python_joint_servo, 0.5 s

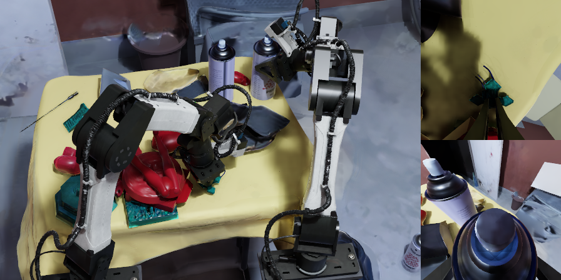R joints -14 128 92 -13 -54 -42, 544 -230 114, 57 69 -44, 77 -64 -2, 68. L joints -46 109 68 -41 3 19, 244 -39 24, 6 -14 -99, -91 -41 1, 11. Camera -576 51 1125, 65 -8 -76, -12 -99 0
right.servo_j([-0.250, 2.231, 1.598, -0.226, -0.951, -0.737])
right.gripper.move(0.068)
left.servo_j([-0.810, 1.902, 1.179, -0.707, 0.054, 0.335])
left.gripper.move(0.011)

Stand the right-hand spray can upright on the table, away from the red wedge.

right.servo_j([-0.259, 2.139, 1.610, -0.319, -0.938, -0.715])
right.gripper.move(0.062)
left.servo_j([-0.767, 1.843, 1.252, -0.771, 0.051, 0.315])
left.gripper.move(0.005)
